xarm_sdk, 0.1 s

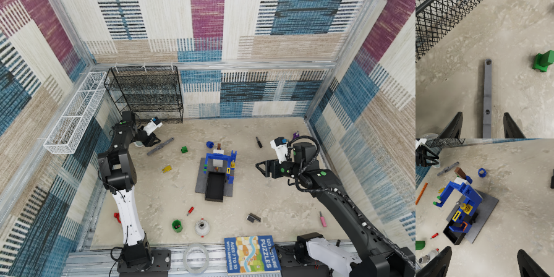R 298 -183 208, 58 52 -63, 35 -85 -39, 73. L 552 319 84, 42 -47 -78, -77 -63 -4, 44. Camera -112 48 915, 62 0 -79, -3 -100 -2
right.set_servo_cartesian([298.2, -183.5, 207.7, -148.1, -42.5, -0.6])
right.set_gripper_position(681)
left.set_servo_cartesian([552.2, 318.5, 84.2, -177.1, -39.0, -52.5])
left.set_gripper_position(414)

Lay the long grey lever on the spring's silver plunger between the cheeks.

right.set_servo_cartesian([297.2, -187.1, 225.4, -145.5, -58.1, 6.4])
right.set_gripper_position(684)
left.set_servo_cartesian([548.6, 315.2, 63.8, -179.7, -37.4, -51.4])
left.set_gripper_position(411)
